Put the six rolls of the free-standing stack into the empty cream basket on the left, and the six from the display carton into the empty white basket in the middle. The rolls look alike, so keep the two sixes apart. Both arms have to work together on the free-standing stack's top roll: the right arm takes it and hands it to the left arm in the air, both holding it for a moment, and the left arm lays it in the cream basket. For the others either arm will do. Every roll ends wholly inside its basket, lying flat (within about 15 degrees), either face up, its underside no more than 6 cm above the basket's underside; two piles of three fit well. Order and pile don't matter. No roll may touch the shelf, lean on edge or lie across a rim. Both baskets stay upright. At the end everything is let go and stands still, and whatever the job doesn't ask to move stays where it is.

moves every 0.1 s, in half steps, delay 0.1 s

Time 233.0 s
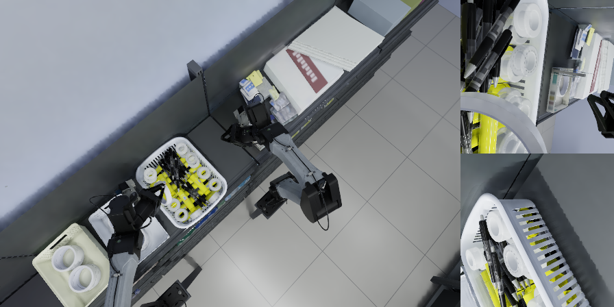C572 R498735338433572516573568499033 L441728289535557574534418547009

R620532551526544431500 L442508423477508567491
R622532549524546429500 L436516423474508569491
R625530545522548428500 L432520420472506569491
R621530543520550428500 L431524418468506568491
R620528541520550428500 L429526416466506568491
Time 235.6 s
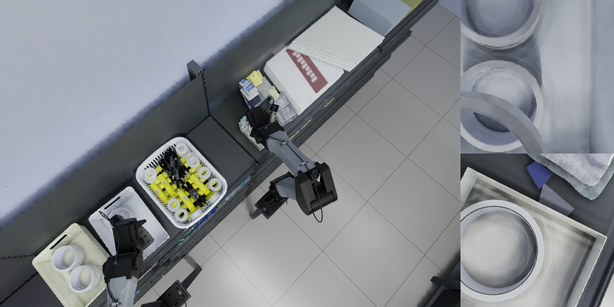C572 R538754354520586546592499461033 L418745250476592530575498566009

R519568541496494499500 L485586518494502497492
R513570536492492501500 L493578509492502497492
R506564527492490501500 L499562504493504495492
R499548520495490503500 L503534505497504495492
R496536518497490504500 L506520503
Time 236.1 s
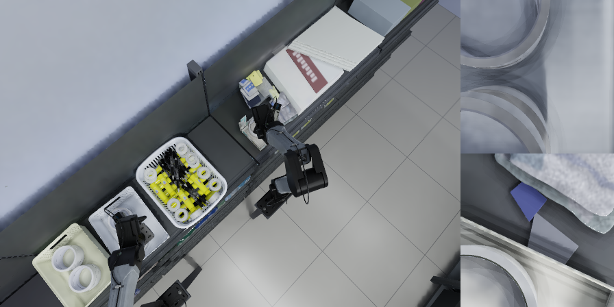C572 R543767363522586545591498459033 L414759253475592529575500566009

R493522509499492504500 L507512505
R489510505499492504500 L507510505
R490504501499494504500 L507510505
R490502503499494504500 L507510505
R490502503499494504500 L508508503
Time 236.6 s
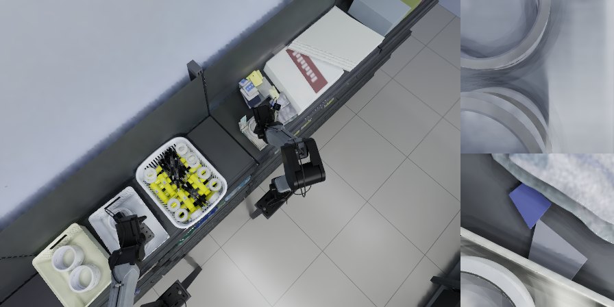C572 R543770363522586545592498460033 L414759253476593529576499565009

R490502503499494504500 L506506503
R492502503 L504502503
R494502501
hold
hold
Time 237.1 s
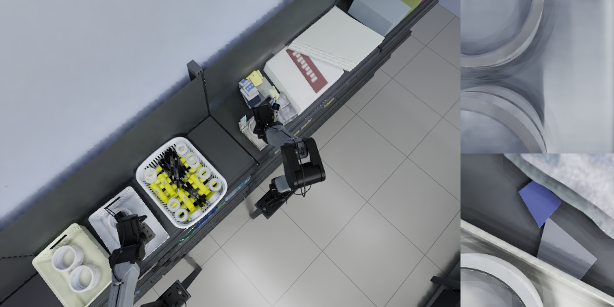C572 R542770364519587546593500462033 L415760253478593528576498565009

hold
hold
R502498500500500498467 L500500500500500500528
R502498500500500500468 L500500502500498500528
R502498500500500500489 L497478510504500501519
